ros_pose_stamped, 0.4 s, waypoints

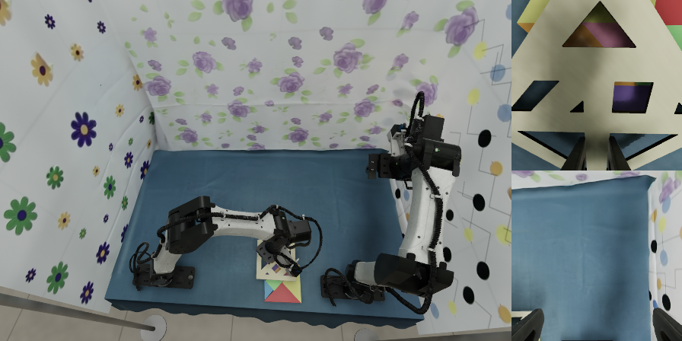R 269 -357 314, 45 0 -89, -2 -100 -1, 94. L 92 -45 34, -1 2 -100, -71 70 2, 19. Camera -185 -10 967, 55 4 -83, 6 -100 0
right_pose: {position: {x: 0.2689, y: -0.3569, z: 0.3143}, orientation: {x: -0.973, y: 0.009, z: -0.232, w: 0.003}}
right_gripper: {position: 0.0939}
left_pose: {position: {x: 0.0921, y: -0.0454, z: 0.0339}, orientation: {x: 0.388, y: -0.922, z: -0.013, w: 0.000}}
left_gripper: {position: 0.0190}

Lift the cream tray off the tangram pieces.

right_pose: {position: {x: 0.2688, y: -0.3568, z: 0.3145}, orientation: {x: -0.973, y: 0.009, z: -0.233, w: 0.003}}
right_gripper: {position: 0.0940}
left_pose: {position: {x: 0.1572, y: -0.0288, z: 0.0444}, orientation: {x: 0.386, y: -0.923, z: 0.004, w: 0.002}}
left_gripper: {position: 0.0153}
